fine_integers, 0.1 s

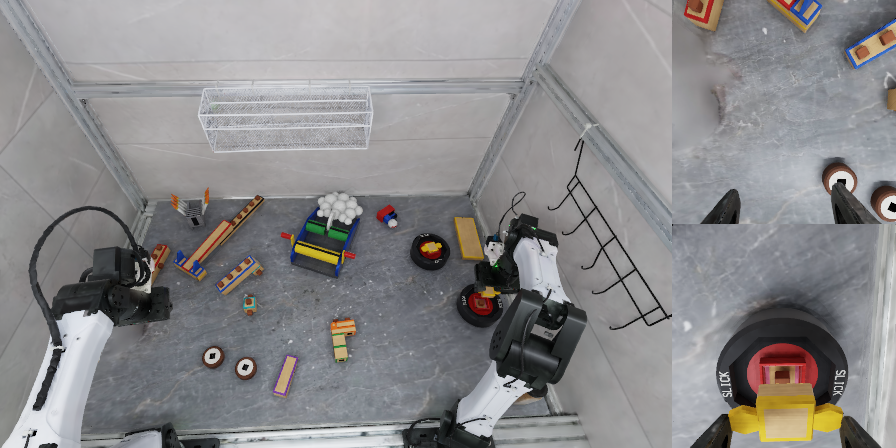R 331 -470 101, 6 -4 -100, -13 -99 3, 63. L 270 342 181, 36 5 -93, 14 -99 0, 55. Camera -67 -30 912, 61 -4 -79, -5 -100 2
33076,-46981,10080,31008,-2088,996,6268,27046,34242,18072,-30518,-2192,-5696,5453

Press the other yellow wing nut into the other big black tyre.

31688,-46575,9499,31251,-2109,160,2204,26533,34222,17687,-30630,-2350,-5295,5584
